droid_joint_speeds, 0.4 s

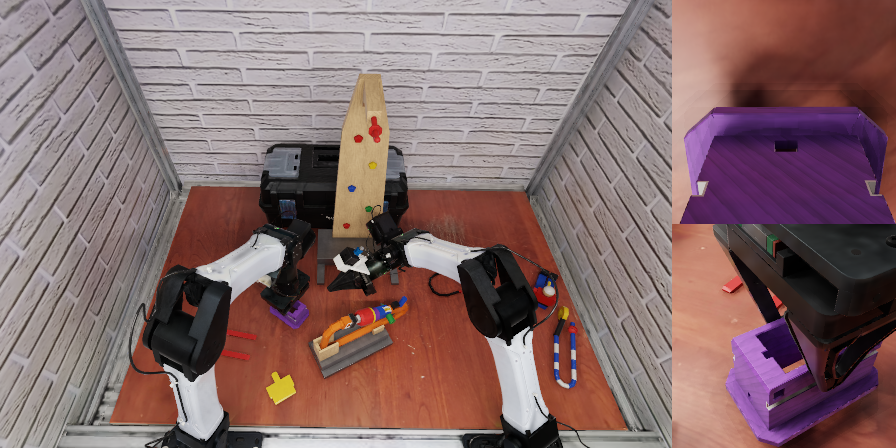R joints 30 129 91 -31 -68 -69, 330 64 93, -34 88 -34, 93 37 3, 0. L joints -24 106 76 -62 -1 -79, 301 173 59, -2 1 -100, 82 -57 -3, 42. Camera -116 65 887, 63 -1 -78, 1 -100 1

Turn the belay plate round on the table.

[0.00, 0.00, 0.00, 0.00, 0.00, 0.00, 1.00, 0.01, -0.11, -0.11, 0.01, 0.01, 0.69, 1.00]
